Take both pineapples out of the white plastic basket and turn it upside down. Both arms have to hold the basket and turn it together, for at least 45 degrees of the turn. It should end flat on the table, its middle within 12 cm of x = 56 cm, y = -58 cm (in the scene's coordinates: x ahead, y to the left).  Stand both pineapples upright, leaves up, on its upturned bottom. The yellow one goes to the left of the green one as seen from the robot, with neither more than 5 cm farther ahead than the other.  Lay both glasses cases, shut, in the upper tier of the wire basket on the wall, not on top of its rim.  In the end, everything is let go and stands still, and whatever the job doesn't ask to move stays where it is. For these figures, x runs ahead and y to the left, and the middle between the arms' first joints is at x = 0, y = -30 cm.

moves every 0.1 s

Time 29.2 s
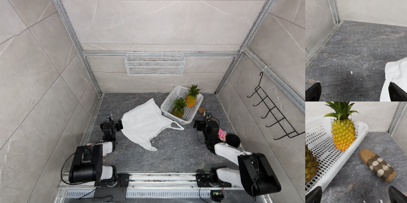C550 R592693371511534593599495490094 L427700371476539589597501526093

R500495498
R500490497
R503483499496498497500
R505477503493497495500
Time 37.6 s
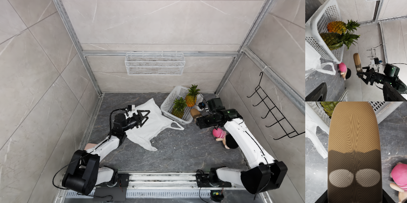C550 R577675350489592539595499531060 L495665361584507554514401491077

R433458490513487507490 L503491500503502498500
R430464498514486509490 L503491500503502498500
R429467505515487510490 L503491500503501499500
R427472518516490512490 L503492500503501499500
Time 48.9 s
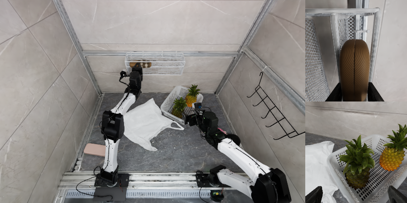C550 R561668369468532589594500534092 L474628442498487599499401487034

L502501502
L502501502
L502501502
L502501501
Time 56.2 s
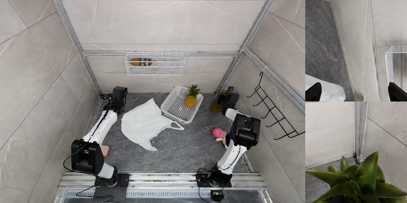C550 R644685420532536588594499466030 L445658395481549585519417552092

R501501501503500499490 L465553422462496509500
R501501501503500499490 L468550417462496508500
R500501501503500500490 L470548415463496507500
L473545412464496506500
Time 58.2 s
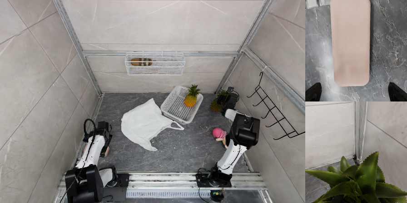C550 R644685420532533589594500466030 L418709323468595507515498599092

L499502493497500501500
L499502492496500501500
L499502491496500501500
L499501492496500501500
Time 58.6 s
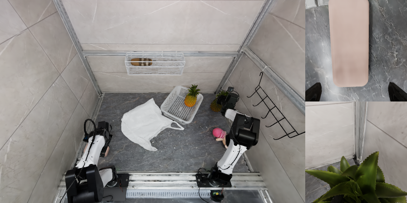C550 R644685420532533589594500466030 L418710324468595508515497599092

L499501493497500501500
L499500494497500501500
L498500495
L498499497
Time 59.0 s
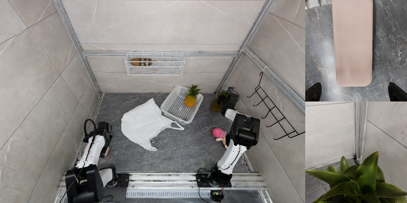C550 R644685420532533589594500466030 L418710322468595505515500599092

L498499498
hold
hold
hold
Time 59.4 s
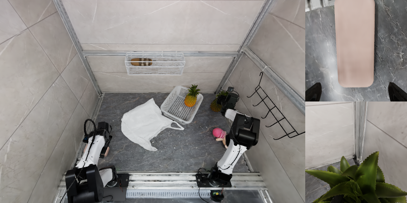C550 R644685420532533589594500466030 L418710322467594505515501599092

hold
R500501499500500500540 L501503502
R500501499500500500540 L501507502501499500500
R500501499500500500533 L499514502
L498518504
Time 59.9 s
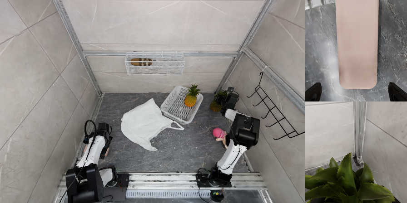C550 R644685420532533589594500466069 L418712320468595503515502599092

R498497495 L495520506
R496493489 L493519509
R492483477 L492517510503499501500
R488466467503500498500 L493516511504500501500
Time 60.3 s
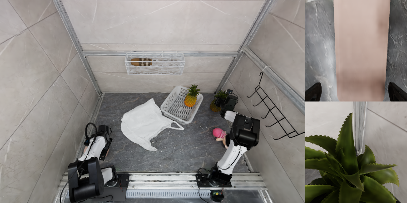C550 R643689415532537587594500466069 L416719320468595501513503599092

R486451461505500497500 L494514510504500501500
R486447460505500497500 L494513509504501501500
R488460468503500498500 L495512509503501501500
R491476475 L495513509503501500500
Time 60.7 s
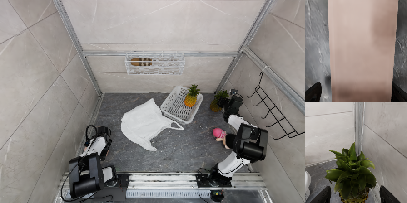C550 R639674404532531589594500466069 L415723320467595501514503599092

R494491486 L496510509503501500500
R497500491 L496508508503500500500
R498499495 L499506506
R499496496 L500506504
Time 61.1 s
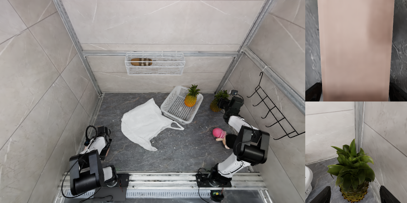C550 R638675402532533589594500466069 L413724322466594504513501599092

R498494497 L501505502
R498493497 L502505501
R499493497 L502505500
R500493498 L502505500
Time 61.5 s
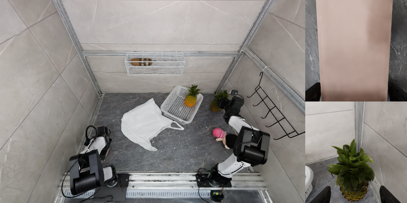C550 R638674401532533589594500466069 L413724323466594504513501599092

R500496499 L502505500
L502505499
L503505499
L503505498
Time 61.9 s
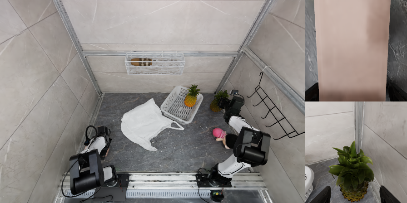C550 R638673401532533589594500466069 L413724323466594505513500599092

R495499500501498501507 L503505498499501498460
R490497500502497503507 L503505498499501498460
R478493500504494508500 L504505498499501498460
R468489501506492512500 L504505498499500498460
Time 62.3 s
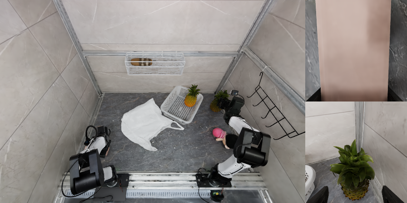C550 R636673400530533589594503467076 L413724323465594505514500599068

R450485500508488518500 L504505498499500498460
R438485499508484523500 L504505497499500498460
R427484496508481529500 L504501497
R421484493508479533500 L504497497
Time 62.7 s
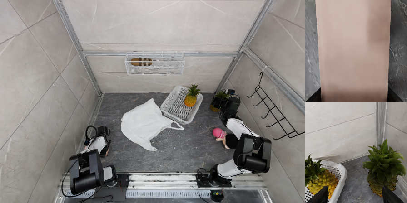C550 R621668400515529595596520479076 L413724323465594505514500599068

R418486488506477535500 L504487498
R417486484504476536500 L504478498
R418485478502475537500 L504462501
R419484474500475537500 L502448508
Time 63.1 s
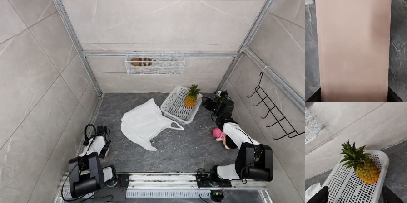C550 R596665394484526595586551500076 L414721321467594501514503599068

R421485468498474536500 L504435514503502500490
R423487464496473536500 L506430513502503499490
R426491458493472535500 L514429516501508498490
R428493453491471534500 L520431519500512498490
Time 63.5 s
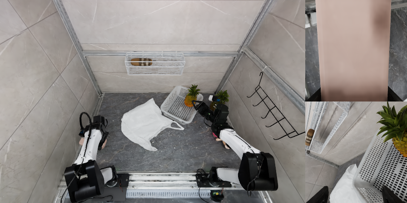C550 R570663381450519585558580516076 L414698329466594508519499598068

R433494451489471531500 L529436525500519498490
R435493451488471529500 L534441529499524498490
R443493457488474525500 L542450534499531498490
R449494462489477522500 L548455539500537498490
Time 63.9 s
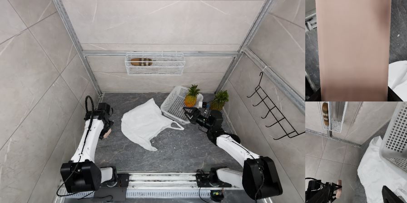C550 R552664368428513568533593517076 L423682339470594515539498592068

R459494471492482517500 L556461540502541499490
R466494478494486514500 L561463541503543499490
R476494489497491509500 L567467538504544499490
R482496497498494506500 L570470537505545499490
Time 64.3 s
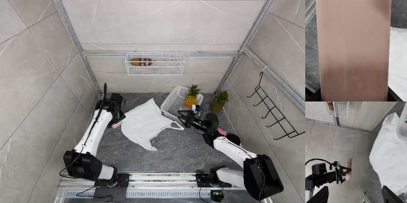C550 R541664360417507556516598512076 L444672353481594528578498562068

R489498501499496504500 L575476531506545499490
R493498501500497503500 L579479528507545498490
R495496501501498502500 L582483524509545498490
R495496500 L586484522511544497490
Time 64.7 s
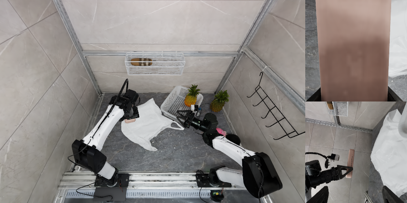C550 R540664360417506555515598511076 L468670359494594533598499520068

R495497500 L588487517512543496490
R495497501 L590488513513543495490
R496498501 L585489510513539494490
R497498501 L580488507513536493490
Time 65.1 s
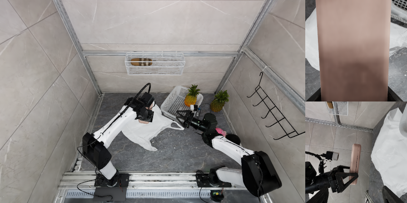C550 R539664360416506554514598511076 L492673359509593535597499478068

R498496500 L569486507513530492490
R499496500 L562485506512526491490
R499497501 L550483506511520491490
R500497501 L541482506510515492490
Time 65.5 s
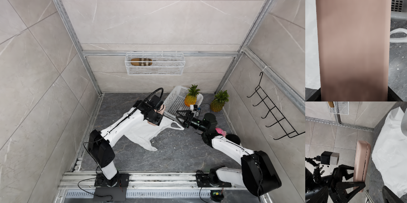C550 R539664360416505553513598512076 L506675358519592535589499455068

R500498501 L531480507509510492490
L524479507508506492490
L520479508507504491490
L519479507507503491490
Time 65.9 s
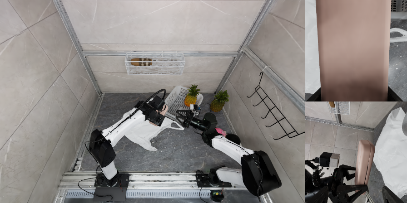C550 R538663360416505553513598512076 L508675358520591536587500451068

L519479507506503492490
L518480507506502492490
L515482506506502493490
L510489504504501495490
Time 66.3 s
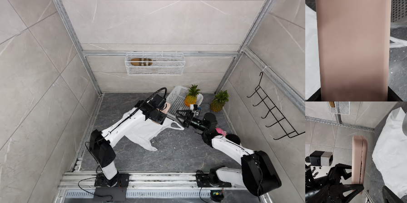C550 R538663360416505553513598512076 L512671359526588540586498449068

L505494501502501497490
L501496500
L500497499
L499498499
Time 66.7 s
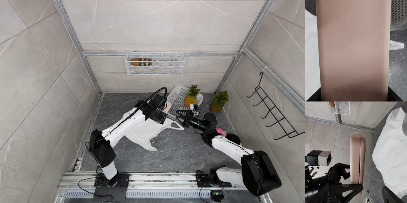C550 R538663360416505553513598512076 L513671360528587540586496448068

L498498499
L498498499
L498498499
L498498499
L498498499
L498499499
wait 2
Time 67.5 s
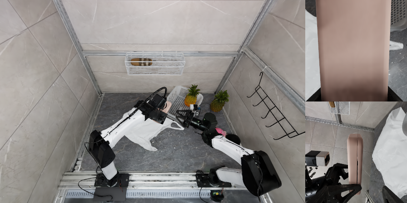C550 R538663360416505553513598512076 L513670360529587541585496448068

L499502499
L499503499
L499503499
L499503500
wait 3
R493500503
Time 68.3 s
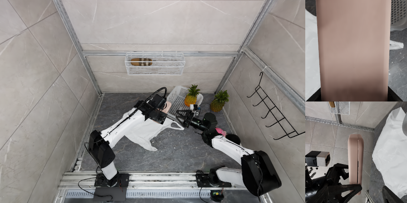C550 R538663360415505553513598512076 L513670359528587541585496448068

R487500506
R475501512499501500492
R468501517500502501492
R469499521500503501490
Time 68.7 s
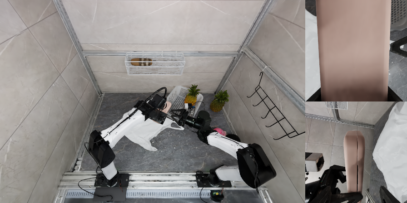C550 R529665363414507550514598511067 L513670359528587541585496448068

R474497522501504502494
R484494518502505502500
R488494513503504502500
R495495508502504502500
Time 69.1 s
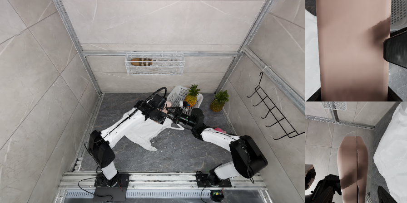C550 R523665368414507551514598510063 L513670359528587541585496448068

R498495505502503502500
R500496503502503502460
R500496503502502501460
R499497502502502501460
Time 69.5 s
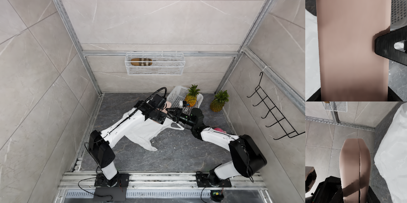C550 R523664368415506552514598511032 L513670359528587541585496448068

R499497502501501501469
R500497502501501501469
R500497502501501501469
R500498502 L501500499499500500526
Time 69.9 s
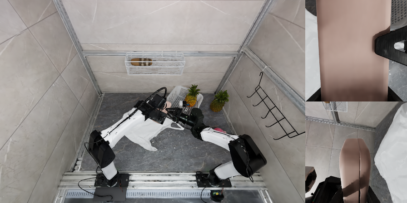C550 R523664368415506552513598511032 L513670360528587541585497448068

R500498501 L501501499499500500526
R500498501 L500501500499499500522
R500496499 L500500500
R500496498
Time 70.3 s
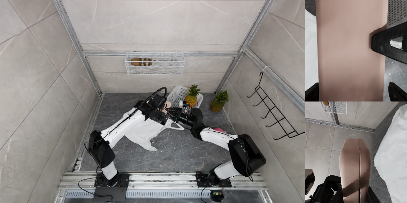C550 R523665369416506554514599511032 L513670359528587541585496448092

R500496498
R500497498 L498497497
R500497498 L495494493
R504496500 L489488487
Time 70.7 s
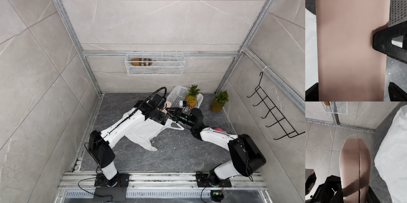C550 R523665369416505554513599511032 L512670359528587540586496449092

R509495503501500500490 L482481482
R512491511501503501490 L470473480503498500500
R514486520502506501490 L460469479504496499500
R513478533502512502490 L451473482504495500500
